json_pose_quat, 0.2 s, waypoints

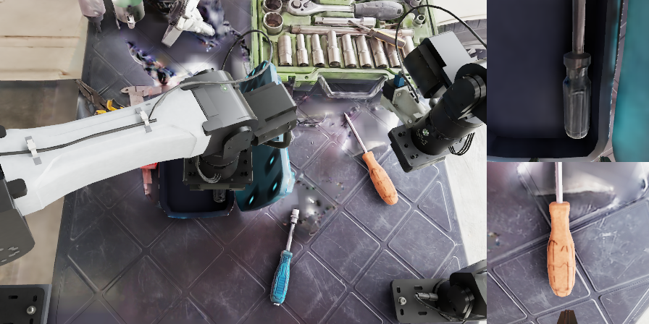R 226 -311 101, -1 0 -100, 32 -95 0, 0. L 196 7 80, -2 3 -100, 0 -100 -3, 37. Camera -2 0 704, 35 -6 -94, -2 -100 5
{"right": {"position": [0.226, -0.311, 0.101], "rotation": [0.000, 0.986, 0.165, -0.006], "gripper": 0.000}, "left": {"position": [0.196, 0.007, 0.080], "rotation": [0.017, -1.000, -0.001, 0.009], "gripper": 0.037}}

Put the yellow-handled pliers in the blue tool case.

{"right": {"position": [0.226, -0.310, 0.101], "rotation": [0.001, 0.986, 0.168, -0.009]}, "left": {"position": [0.238, 0.051, 0.109], "rotation": [0.000, -0.968, 0.251, 0.004], "gripper": 0.036}}
